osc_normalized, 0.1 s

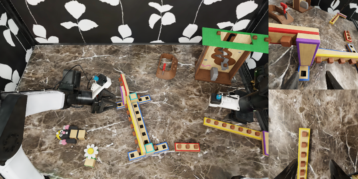R 282 -342 101, 18 21 -96, 96 -24 13, 57. L 341 97 79, 12 -90 -41, -94 -24 25, 48. Camera 1 5 712, 53 1 -85, 0 -100 -1

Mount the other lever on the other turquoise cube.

[-0.009, -0.049, 0.007, -0.039, 0.014, -0.014, -0.25, 0.002, 0.002, 0.002, 0.000, 0.000, 0.000, -0.07]
